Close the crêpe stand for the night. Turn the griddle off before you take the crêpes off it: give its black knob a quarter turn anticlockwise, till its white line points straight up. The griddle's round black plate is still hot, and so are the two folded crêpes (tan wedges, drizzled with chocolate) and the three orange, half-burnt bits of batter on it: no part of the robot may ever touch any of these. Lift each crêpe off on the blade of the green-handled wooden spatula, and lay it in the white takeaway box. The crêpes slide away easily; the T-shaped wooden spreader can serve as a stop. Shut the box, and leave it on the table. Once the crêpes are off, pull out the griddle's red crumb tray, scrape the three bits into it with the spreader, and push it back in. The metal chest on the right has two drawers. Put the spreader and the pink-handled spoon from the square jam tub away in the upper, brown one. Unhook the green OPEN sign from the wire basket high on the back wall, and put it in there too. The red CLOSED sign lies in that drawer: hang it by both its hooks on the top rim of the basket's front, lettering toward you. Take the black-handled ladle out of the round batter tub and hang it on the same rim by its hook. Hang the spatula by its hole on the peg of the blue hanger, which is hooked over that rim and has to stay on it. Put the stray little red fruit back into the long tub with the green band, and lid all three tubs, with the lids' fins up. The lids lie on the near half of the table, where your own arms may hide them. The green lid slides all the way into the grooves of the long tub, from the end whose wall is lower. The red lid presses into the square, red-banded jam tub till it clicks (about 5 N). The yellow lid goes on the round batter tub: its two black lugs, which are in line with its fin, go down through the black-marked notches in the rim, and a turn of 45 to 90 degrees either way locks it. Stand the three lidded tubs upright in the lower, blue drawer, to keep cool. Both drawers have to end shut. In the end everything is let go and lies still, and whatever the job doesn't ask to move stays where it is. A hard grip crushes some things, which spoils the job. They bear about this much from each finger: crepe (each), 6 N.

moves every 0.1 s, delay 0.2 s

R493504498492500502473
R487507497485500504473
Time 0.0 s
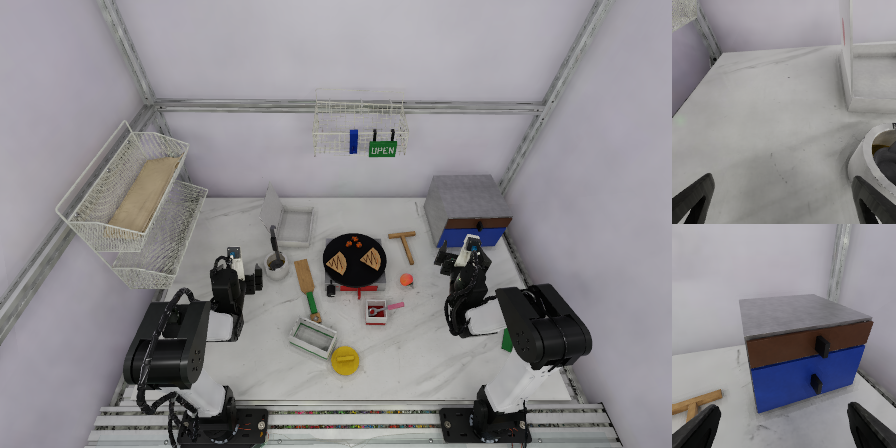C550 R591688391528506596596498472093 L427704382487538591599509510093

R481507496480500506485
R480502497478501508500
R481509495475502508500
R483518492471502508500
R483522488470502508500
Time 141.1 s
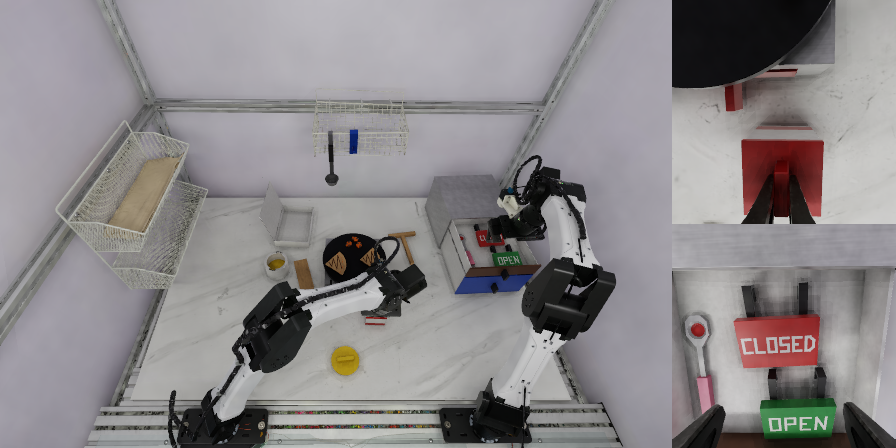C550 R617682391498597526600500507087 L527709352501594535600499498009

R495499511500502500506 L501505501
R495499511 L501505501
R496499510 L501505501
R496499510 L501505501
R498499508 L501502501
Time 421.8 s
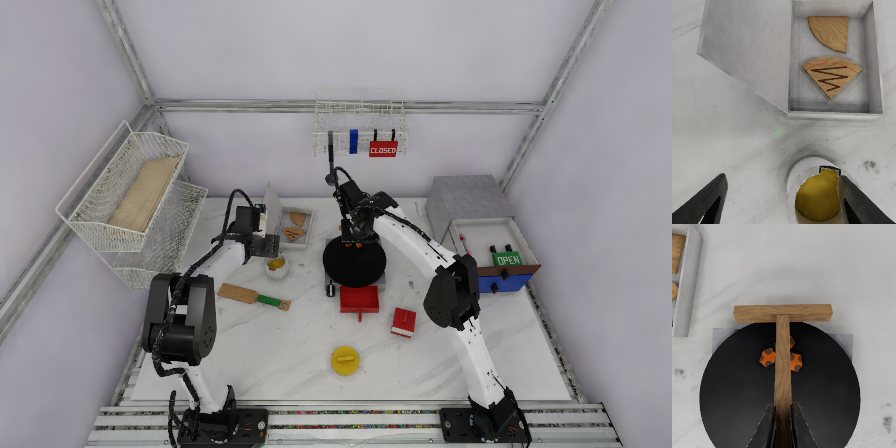C550 R515693399498591542600499507012 L443701399504580560600501493074

R500498499 L504493517506503497500
R500498499 L504493517506503497500
R500498499 L504493517505503498500
R500498499 L503494516505503498500
R500498499 L503495514504502498500
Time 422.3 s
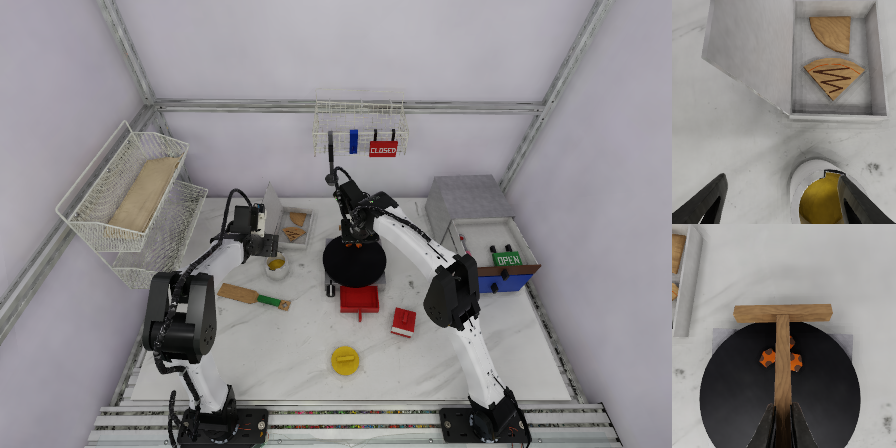C550 R514693399498591542600500507012 L443701400505579561600500492074

R500498499 L502496508503501499500
R500498499 L501497504
L501498502
hold
hold
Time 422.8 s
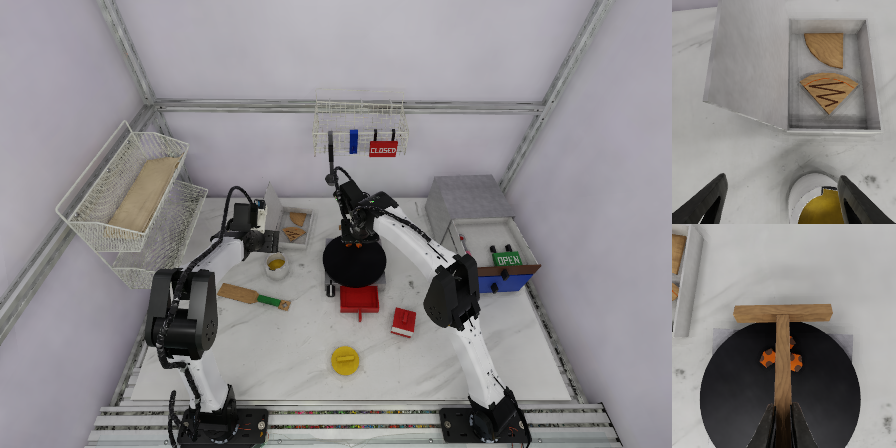C550 R514692399497591542600500507012 L443699403507577564600499490074

hold
hold
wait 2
R500505500 L501501510
R501508501 L502501521
R501510503 L503501532
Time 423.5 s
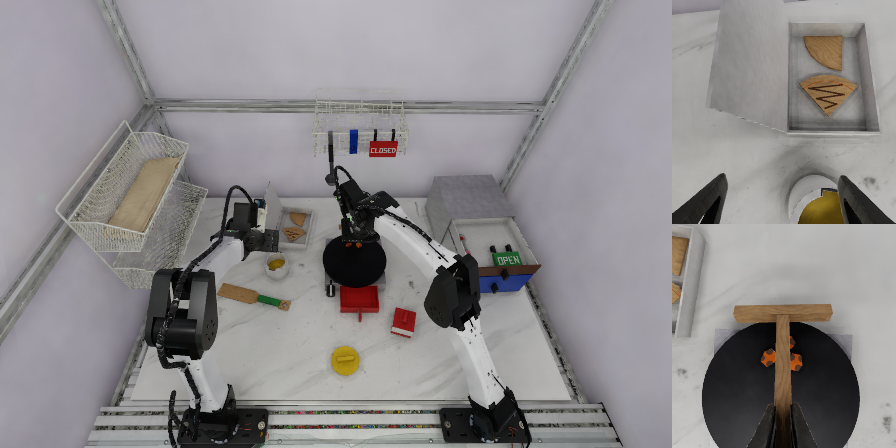C550 R515692399497591542600500507012 L443699404507576564600499490074

R500509505 L503502533499500500500
R499507505502500501490 L508504522
R500507505 L515505510497500499500
R500506503 L520505499496500500500
R499503505503500501490 L523504495496500499500
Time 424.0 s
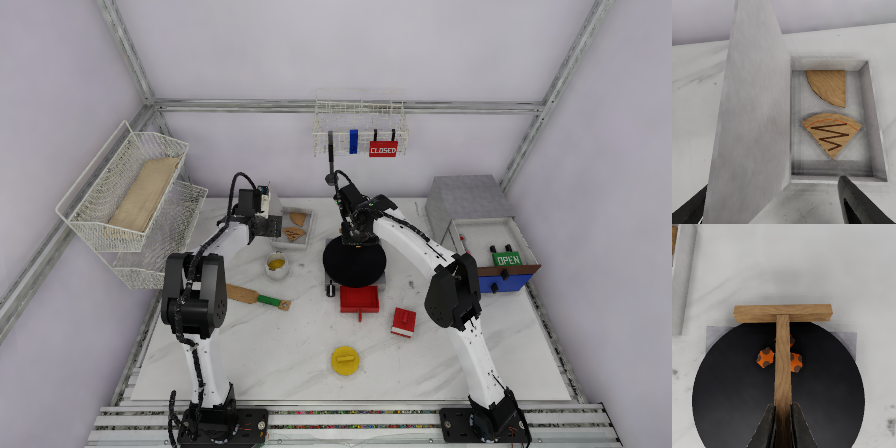C550 R515697398498591540600499507012 L445698418508575566599499490074

R499503503503500502490 L521504494497499500500
R499504502503500501490 L519506493497498500500
R499503502 L518509493497497500500
R499502503 L518512493497497500500
R499502503 L518515494497497500500
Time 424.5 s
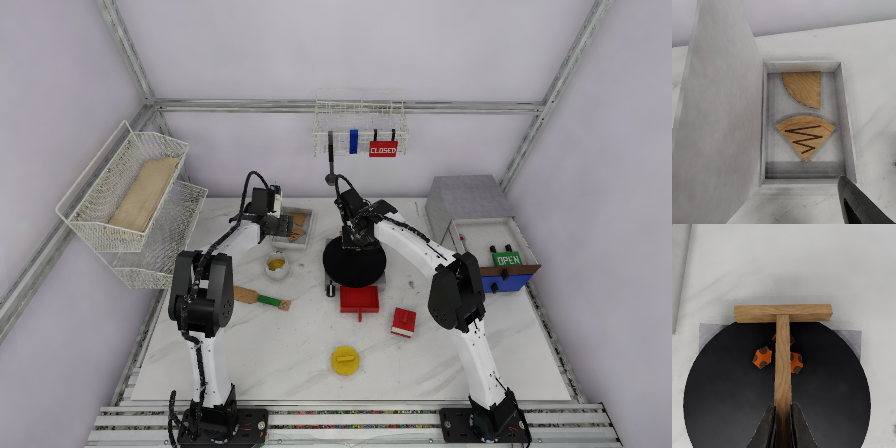C550 R515699398497591542600500507012 L455698417510575566599499487075

R499502502 L517517494497497500500
R499502502 L515519495498497499500
R499502502 L514520495498497499500
R499504500 L511522495499497500500
R500506498 L510525494498497500500
